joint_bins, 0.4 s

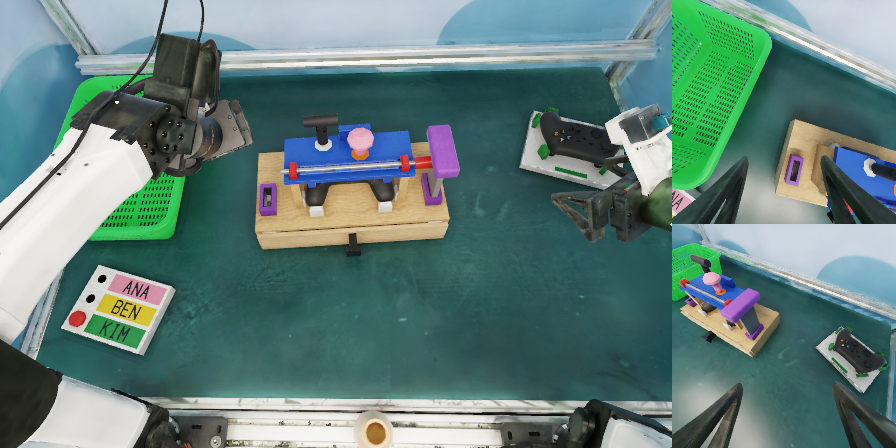R joints -19 66 57 -40 -40 -38, 316 -302 228, 69 43 -58, 55 -84 2, 91. L joints -18 93 83 -44 -17 -35, 418 223 210, 62 10 -78, 34 -93 15, 73. Camera 2 6 708, 47 5 -88, 2 -100 -5

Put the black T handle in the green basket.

127 130 133 121 124 123 255 100 139 155 108 122 131 204
